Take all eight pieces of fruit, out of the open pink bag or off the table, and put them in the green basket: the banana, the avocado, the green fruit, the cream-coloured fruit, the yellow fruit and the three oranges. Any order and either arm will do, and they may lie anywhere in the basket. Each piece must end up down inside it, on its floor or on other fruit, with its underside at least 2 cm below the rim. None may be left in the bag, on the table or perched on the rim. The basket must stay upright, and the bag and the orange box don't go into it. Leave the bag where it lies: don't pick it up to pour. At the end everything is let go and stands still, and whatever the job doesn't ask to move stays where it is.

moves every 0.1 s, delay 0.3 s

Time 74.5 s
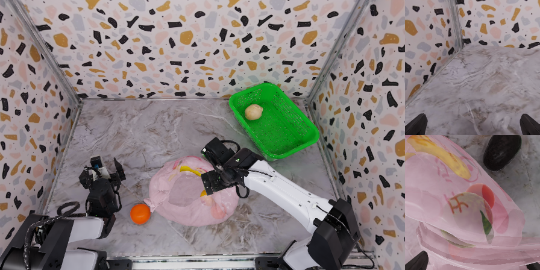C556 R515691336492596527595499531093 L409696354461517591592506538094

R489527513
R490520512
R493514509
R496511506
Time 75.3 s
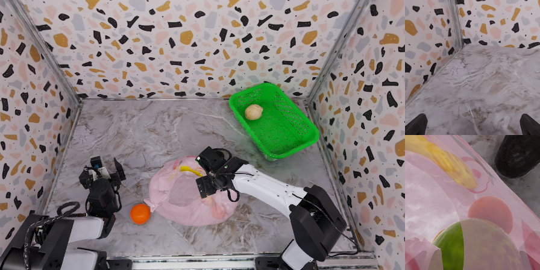C556 R510706339491596528595500531093 L409696354461517591592506538094

R501507500498500499460
R501505500499500499460
R501502500499500500460
R501502500499500500460
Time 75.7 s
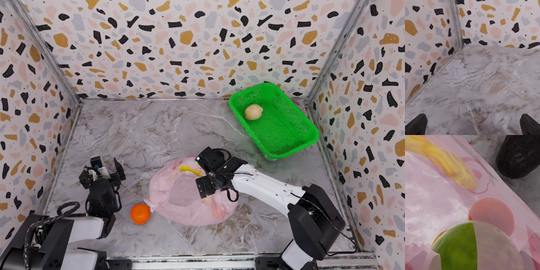C556 R510707340492596527595499531084 L409696354461517591592506538094

R501502500499500500460
R500501499499500500460
hold
hold
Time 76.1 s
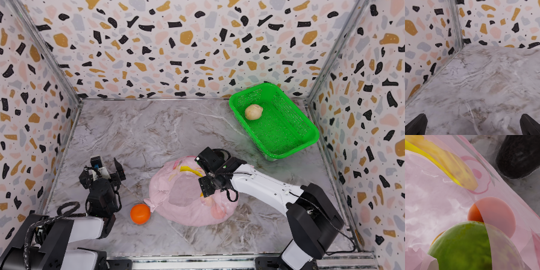C556 R510708340492596527595499531071 L409696354461517591592506538094

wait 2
R501491498
R502481498
R510463506500500500490
R518446515502500501490
R532440534505501502490
R544442545506500502490
R552454551506499501490
